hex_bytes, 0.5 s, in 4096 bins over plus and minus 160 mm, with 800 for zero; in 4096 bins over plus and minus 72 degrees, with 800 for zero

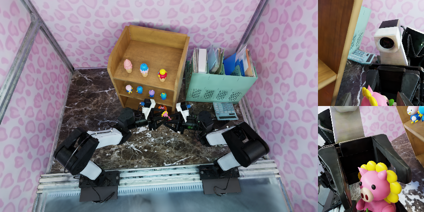R 30 797 345, -99 2 15, 14 49 86, 40. L 18 769 363, 96 3 26, 26 -36 -90, 51. Camera 972, -1 88 47, 100 1 0

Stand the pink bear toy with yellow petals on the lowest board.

7FC802800800800800FFF7F780A806800800800749
